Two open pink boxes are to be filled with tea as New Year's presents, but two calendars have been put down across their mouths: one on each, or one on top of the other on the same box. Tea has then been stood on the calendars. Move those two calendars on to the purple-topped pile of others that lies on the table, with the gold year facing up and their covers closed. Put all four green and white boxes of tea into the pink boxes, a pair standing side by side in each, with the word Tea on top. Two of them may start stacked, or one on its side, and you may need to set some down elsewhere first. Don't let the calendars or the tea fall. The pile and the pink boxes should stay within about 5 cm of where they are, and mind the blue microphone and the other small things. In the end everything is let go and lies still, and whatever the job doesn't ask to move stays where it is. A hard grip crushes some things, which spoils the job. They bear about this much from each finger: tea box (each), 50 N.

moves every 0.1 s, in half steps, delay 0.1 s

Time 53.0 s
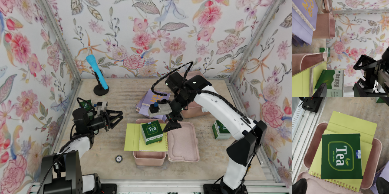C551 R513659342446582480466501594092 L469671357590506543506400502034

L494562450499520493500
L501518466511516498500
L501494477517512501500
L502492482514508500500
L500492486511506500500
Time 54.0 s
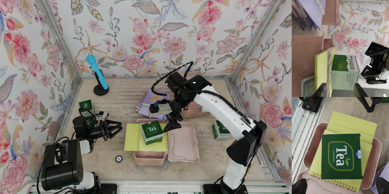C551 R513659342446582480466501594092 L468681350594503534502400504034

hold
hold
hold
hold
hold
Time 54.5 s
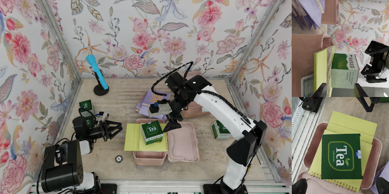C551 R513659342446582480466501594092 L468680349594503533502400504034

hold
R496506498 L498514504
R493512498 L497528506
R489518497 L494542508
R483520497 L493550507
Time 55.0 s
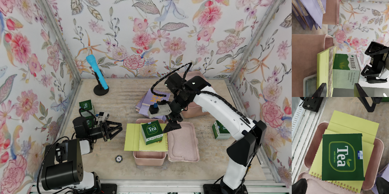C551 R513660341447582479465502594092 L468682350594503533502400505034

R482520498 L494538505
R480520499 L497526503507502502500
R480518502 L500512500508502500500
R480518505 L500508500507502502500
R480520505 L500504500
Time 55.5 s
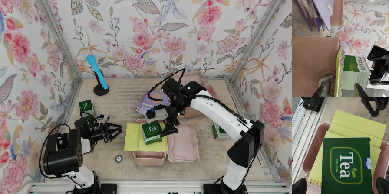C551 R510665339447582477464503593092 L467689351594504534502400506034

R480520505
R479522504
R479520506
R479522506504504502500
R476526506504504502500
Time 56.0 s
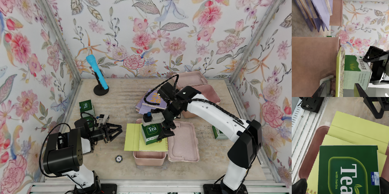C551 R507670337447581477464503593092 L467689350594503533502400503034

R483520508
R487512509506504500500
R493504513506504500500
R495504513
R498504510
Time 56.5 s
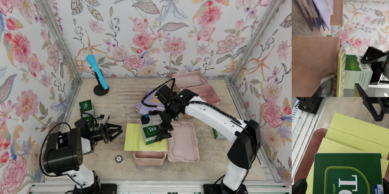C551 R504672337446581477464502593092 L467689350594503533502400504034

R500504508
R500504508
R500502506
hold
hold
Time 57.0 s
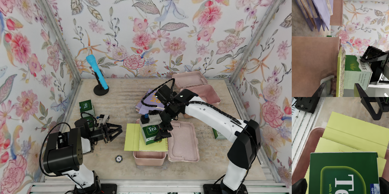C551 R504673338446582479465501594092 L467689351594503533502400504034

hold
hold
R500500500500500500471 L511502503
R500500500500500500471 L520502506
R500500500500500500485 L532502511
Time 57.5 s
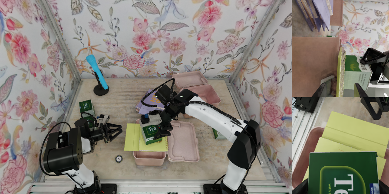C551 R504673338446582480466501594073 L467689351594503533502400505034

L542500513
L545494516
L542490518506494500500
R500500500500500500507 L528490515506492500500
L514492512503492500500
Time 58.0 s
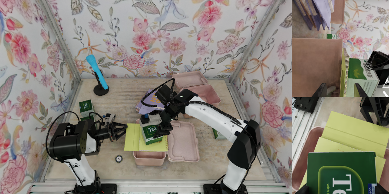C551 R504673338446582480466501594067 L475691353595504530502400506034

L503492509503492500500
L501494504503494500500
L503494503
L503496503
L503498500
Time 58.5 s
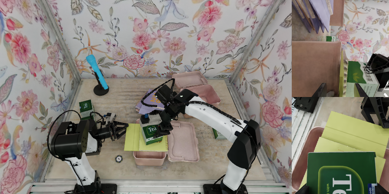C551 R504673338446582480466501594067 L475690354595504532502400505034

hold
hold
hold
hold
hold
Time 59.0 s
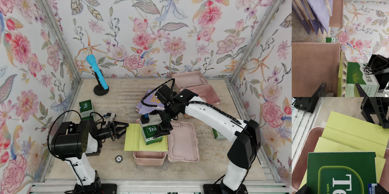C551 R504673338446582480466501594067 L476690354594503534502400504034

L500496500500500500466
L500490500500500500466
L500490500500500500486
L501492499
L501494499
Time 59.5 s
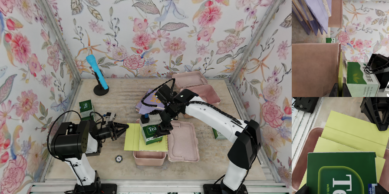C551 R504672338446582480466500594067 L476689354594503534503400502005

L500496500
L501496499
L501496499493500498496
L500496500493500498496
L500498500494500497496
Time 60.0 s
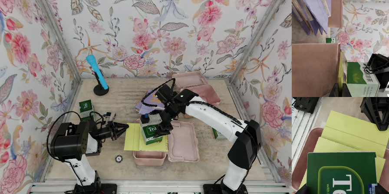C551 R504672338446582480466500594067 L476689354594503534503400502005

R500504500
R500504500
R500506500
R500506500
R500506500
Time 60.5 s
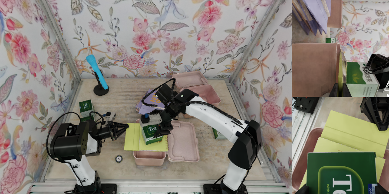C551 R504672338446581480466500594067 L476688354594503534503400502005

R500506500
R500506500
R499506499
R500506500
R500506500 L500500500499500501520
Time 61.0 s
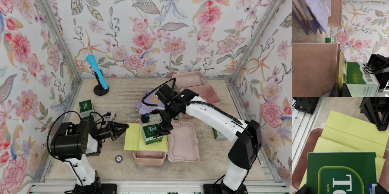C551 R504672338445581480466500594067 L476689354594503534502400503005

R500506500 L500502500499500501520
R500506500 L507504499504500502516
R499506499 L513502499513500505500
R499504499 L520502498515500505500
L520506498517498506500
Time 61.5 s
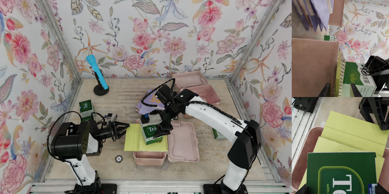C551 R504673338446582480466500594067 L478689353595503532499401511024

L511506500517498506500
L501508501514496506500
L497506503514496506500
L497506503514496506500
L497506503514496506500
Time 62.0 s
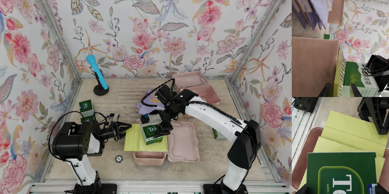C551 R504673338446582480466501594067 L480689353595503531500401511024

L497506500514498506500
L497506500514498506500
L499506499513500505500
L499504501510500505500
L500504500507500502500
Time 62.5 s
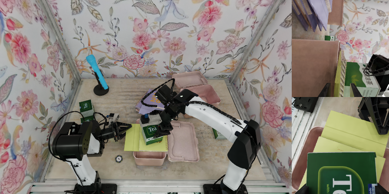C551 R504673338446582480466501594067 L480689353595503532501400507024

hold
hold
hold
L499496501
L500496500
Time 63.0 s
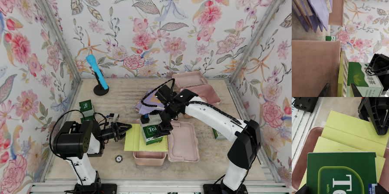C551 R504673338446582480466501594067 L480690353594503533502400504024

hold
hold
hold
hold
L500496500497500500477
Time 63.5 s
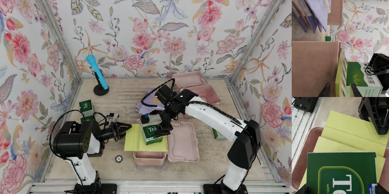C551 R504673338446582480466501594067 L480689353594503533502400503024

L500492500497500500477
L500492500497500500491
L499492501
L499494501
L500494500
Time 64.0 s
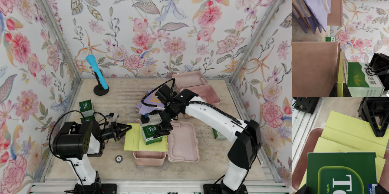C551 R504672338446581480466501594067 L480689353594503533503400502005

L500494500
L500494500
L500494500
L501494501
L501496501
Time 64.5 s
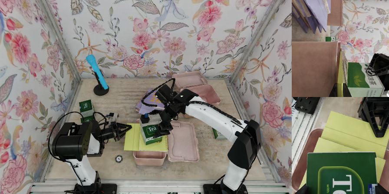C551 R504672338445581479466501594067 L480689353594504533503400502005

R503504500 L501496501
R503504500
R503504500 L499496501
R504488502
R504472502
R504440502
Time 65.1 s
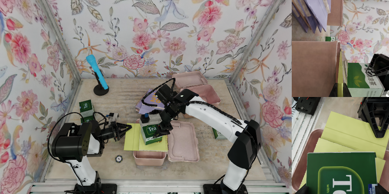C551 R504671338445581479466501594067 L480689353594504533502400505005

R504414502 L501496501507500502496
R504400502 L501480501513500502496
R509402497 L500464500514500500496
R514430492 L502448526514498500496
R516456491496500493500 L505444553508496500496
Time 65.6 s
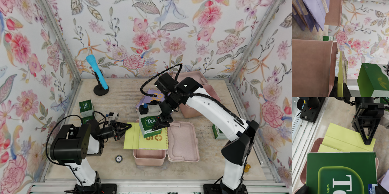C551 R502655340444580481466498594067 L480685353594502533500400507005

R545470513500514494500 L507450589504492502496
R571468538508528500500 L511460611498490504496
R604454567518546508500 L514486626496488504496
R630432592529560514500 L518514634491488505496
R630430609533564515500 L521546636489488505496
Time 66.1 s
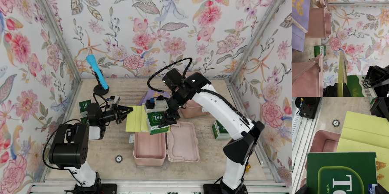C551 R513653344444582486478501598067 L482672372594500534500400500005

R624446617531564512500 L524554637491490505496
R615476625524564508500 L526548635498490507496
R615494631518566505500 L527542637503492506496
R616494632517566503500 L526544632504492507496
R619484632518568505500 L524550631503494506496
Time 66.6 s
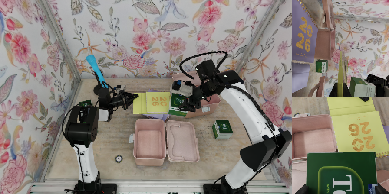C551 R538651366443580518519492598067 L487678399593503538501400507005

R619482632518568505500 L519564608503494506496
R620490634517568503500 L514576585503496506496
R622500638514568503500 L508570547503498506496
R624498641516570502500 L505556523504498504496
R597516623513568502500 L504546507508498503496
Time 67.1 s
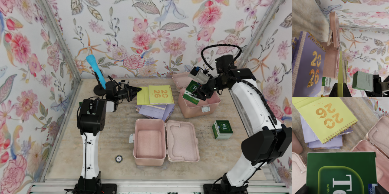C551 R561654388454579541557490581067 L490687417592505539502400510005

R566530605511566503500 L505544506511500503496
R537554586507564504500 L505556506513500505496
R520580574501564507500 L504566504511500503496
R513594573498564507500 L504556504514500503496
R513594575501566507500 L504546504517500503496
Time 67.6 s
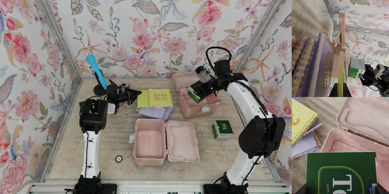C551 R570671401471582549583496556067 L490695417592507539502401513005

R515586577504564507500 L504526504517500503496
R515582577507562507500 L504512504518500502496
R509574565511548503500 L504510504517500503496
R505568553516534502500 L504510504517500503496
R500558544518520499500 L503512503514500503496
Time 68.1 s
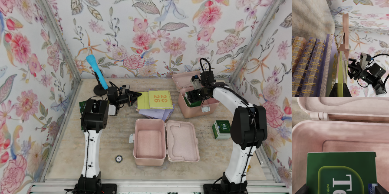C551 R569696408483587547595503530067 L490698417592506539502401512005

R497548544521514499500 L503514503514500503496
R500528544523512498500 L503512503511500503496
R502514542521510499500 L501508501510498502496
R506500536518508499500 L501508501
R509498530514508498500 L500508500
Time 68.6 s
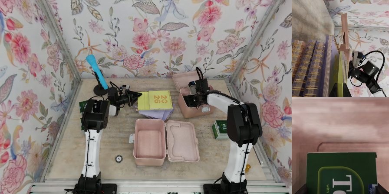C551 R567707410484585550597503526067 L491699418592505540503400505005

R511496523510508496500 L501506499
R511496520509508497500 L500506497
R511496520509508497500 L500506497
R511496520509508497500 L499506499
R511498517507506496500 L499506499
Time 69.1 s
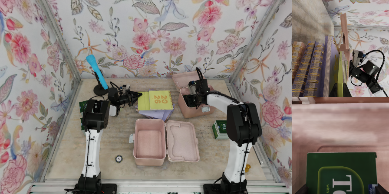C551 R567707411484584553597502525067 L491699418592504540503400503005

R508498512506504497500 L499506499
R507498507 L499506499
R506498503 L499506499
R504498502 L499506499
R503498500 L499506499
